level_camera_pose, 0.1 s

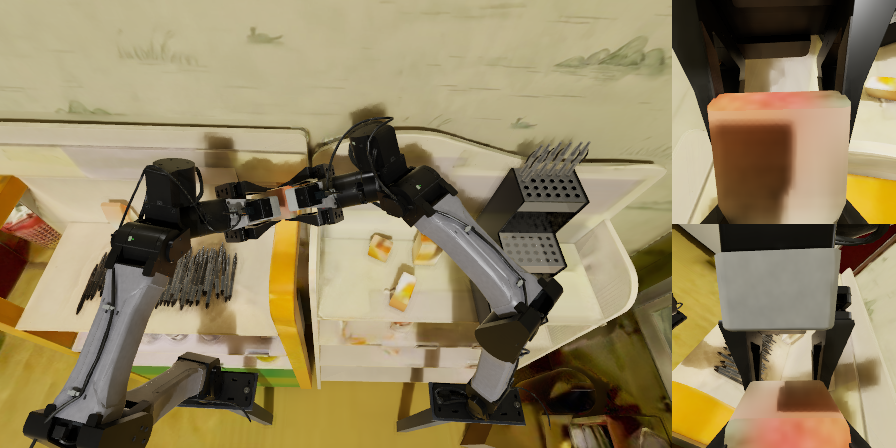R -73 513 375, -94 35 1, -21 -59 78, 53. L -109 540 386, 76 40 50, 19 60 -77, 54. Camera 910, 2 84 54, 100 -2 0
R482628344406535501479441578053 L473635347576540550519560423054

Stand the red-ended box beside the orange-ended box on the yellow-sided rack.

R482628344406535501479441578013 L473636348576539552522560423013
